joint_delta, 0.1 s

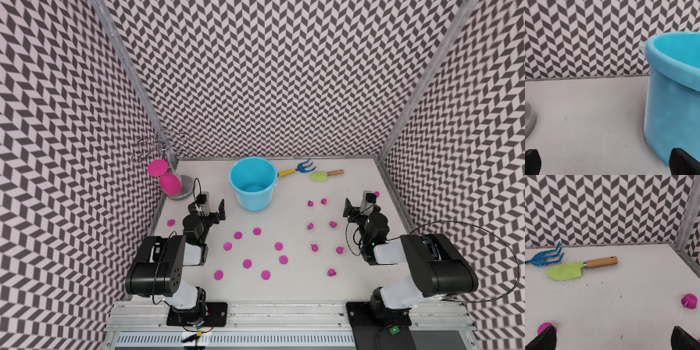R joints 2 90 15 65 7 2, 379 -311 129, 98 -8 -18, -8 -100 -1, 83. L joints 2 89 15 68 7 1, 380 292 142, 99 -10 -13, -10 -99 1, 93. Camera -102 65 887, 64 2 -77, 0 -100 -2

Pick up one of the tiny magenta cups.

R462488586324508538486
